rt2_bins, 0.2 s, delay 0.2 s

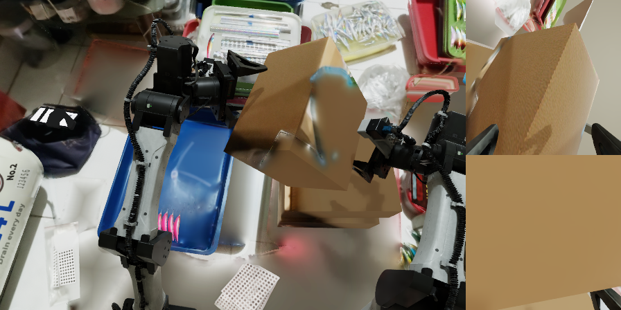R 445 -197 284, 39 77 -51, 92 -36 15, 90. L 480 47 409, 37 -88 -28, 43 -11 90, 94. Camera 94 41 950, 39 5 -92, 14 -99 0

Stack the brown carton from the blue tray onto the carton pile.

0 127 120 118 128 129 124 11 126 122 124 128 128 126 0
